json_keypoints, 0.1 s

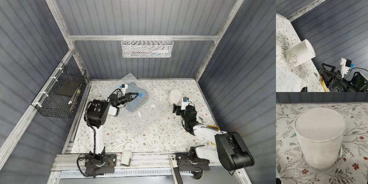R 353 -282 121, 93 -4 -38, -4 -100 1, 94. L 417 61 183, 35 -93 11, -49 -9 87, 36. Camera -120 62 885, 63 -1 -78, -2 -100 0
{"right": {"points": [241.9, -276.7, 165.7, 355.4, -224.7, 120.3, 350.5, -338.8, 121.0]}, "left": {"points": [374.8, 172.9, 169.9, 403.4, 59.0, 207.1, 431.0, 63.9, 158.5]}}

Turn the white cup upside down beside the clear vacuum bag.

{"done": true}
